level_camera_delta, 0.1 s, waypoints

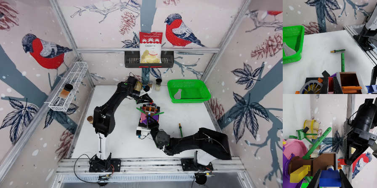R 55 704 378, -34 0 94, 0 -100 0, 29. L 69 645 484, 91 37 -19, -21 1 -98, 7. Camera 901, 0 76 65, 100 -1 0

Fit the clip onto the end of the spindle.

R500501500500500500471 L500508500499500500493
